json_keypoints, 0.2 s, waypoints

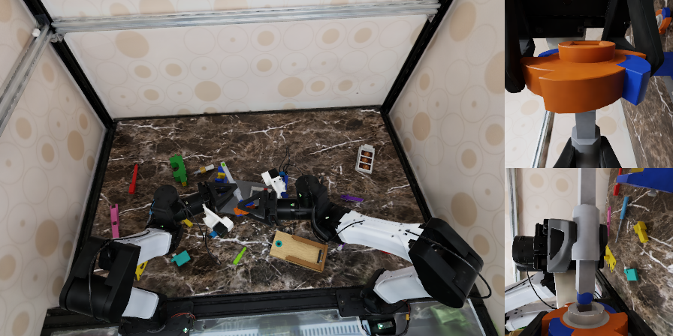R 226 40 195, 16 96 -22, 9 -24 -97, 61. L 289 74 196, 35 -94 -1, 0 1 -100, 19. Camera -113 46 927, 54 -4 -84, -7 -100 0
{"right": {"points": [206.5, -75.6, 222.4, 222.4, 49.5, 234.7, 230.1, 29.8, 156.3]}, "left": {"points": [246.4, 186.0, 197.4, 288.7, 74.0, 176.4, 288.9, 73.6, 215.8]}}

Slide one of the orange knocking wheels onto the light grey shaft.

{"right": {"points": [209.8, -74.5, 223.8, 227.4, 45.8, 217.1, 231.3, 36.0, 177.5]}, "left": {"points": [246.6, 186.1, 197.4, 288.8, 73.8, 186.2, 288.9, 73.7, 206.2]}}
